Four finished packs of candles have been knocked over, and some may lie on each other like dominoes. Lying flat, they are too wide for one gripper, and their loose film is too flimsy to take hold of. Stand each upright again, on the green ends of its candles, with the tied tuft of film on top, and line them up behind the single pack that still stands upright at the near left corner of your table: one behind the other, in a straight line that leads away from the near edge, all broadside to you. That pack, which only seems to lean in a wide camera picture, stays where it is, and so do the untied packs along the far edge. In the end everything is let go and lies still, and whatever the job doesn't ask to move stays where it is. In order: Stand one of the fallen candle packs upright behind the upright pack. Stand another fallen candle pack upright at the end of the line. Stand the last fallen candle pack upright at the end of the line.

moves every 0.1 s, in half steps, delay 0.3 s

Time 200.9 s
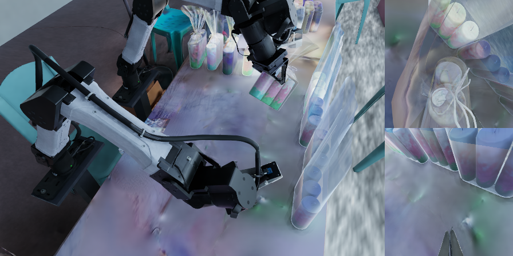C549 R527634325569560541528531409000 L551615392550586494535473410039

L532498620554448480490
L531502618555448482490
L528508615557448481490
L525512612557450483490
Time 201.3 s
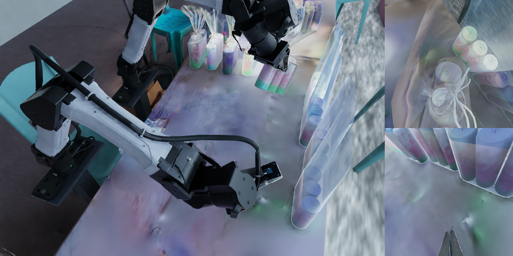C549 R527634325569560541528531409000 L555613404557580518549484414039

L522510608557450481490
L519508607559450480490
L517512606558450478490
L516514604558450478490
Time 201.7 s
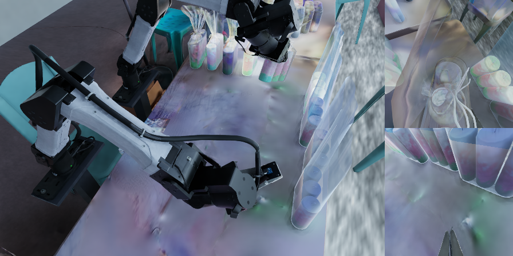C549 R527634325569560541528531409000 L558613415557570542564494423039

L512522603561452480490
L509530602563452479490
L508534598552458485490
L502536589543466491490
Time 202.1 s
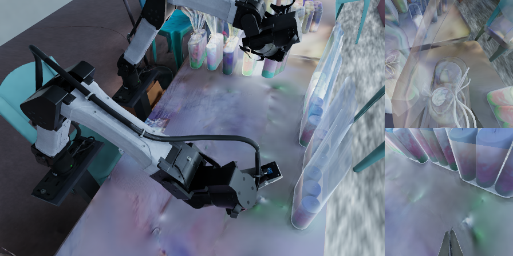C549 R527634325569560541528531409000 L560615428552555565578501437039

L499532580536472495490
L494528564534478500490
L491532553532482503490
L489538547531484505490
